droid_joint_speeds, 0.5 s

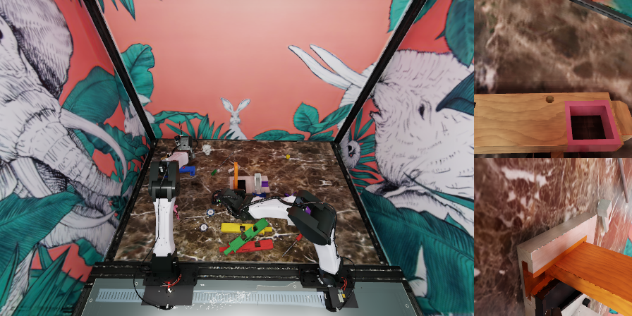R joints 61 118 72 -10 40 -45, 331 52 51, 77 5 -63, 63 3 77, 0. L joints 0 140 103 -11 -22 -22, 606 365 16, 62 36 -70, 51 -86 0, 29. Camera -129 56 874, 64 -1 -77, 1 -100 1

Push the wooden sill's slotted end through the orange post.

[0.00, 0.00, 0.00, 0.00, 0.00, 0.00, 1.00, 0.01, 0.01, 0.00, 0.00, 0.01, 0.01, 0.74]
